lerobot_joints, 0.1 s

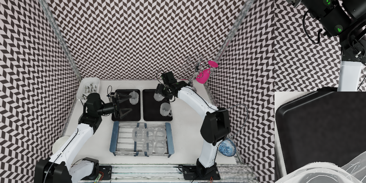R joints 24 109 97 -43 5 42, 456 -114 174, 54 16 -83, -23 -92 -33, 74. L joints -13 65 44 12 59 -96, 279 98 301, 30 -95 -8, 25 0 97, 91. Camera -112 52 887, 63 0 -78, 0 -100 0
{"right_j1.pos": 24.3, "right_j2.pos": 109.0, "right_j3.pos": 97.0, "right_j4.pos": -43.2, "right_j5.pos": 4.8, "right_j6.pos": 42.2, "right_grip.pos": 80, "left_j1.pos": -12.9, "left_j2.pos": 64.8, "left_j3.pos": 44.1, "left_j4.pos": 12.5, "left_j5.pos": 59.0, "left_j6.pos": -95.5, "left_grip.pos": 99}

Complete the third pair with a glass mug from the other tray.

{"right_j1.pos": 23.7, "right_j2.pos": 94.8, "right_j3.pos": 82.5, "right_j4.pos": -25.1, "right_j5.pos": -5.9, "right_j6.pos": 42.4, "right_grip.pos": 34, "left_j1.pos": -13.2, "left_j2.pos": 65.0, "left_j3.pos": 44.1, "left_j4.pos": 12.6, "left_j5.pos": 58.7, "left_j6.pos": -95.7, "left_grip.pos": 100}
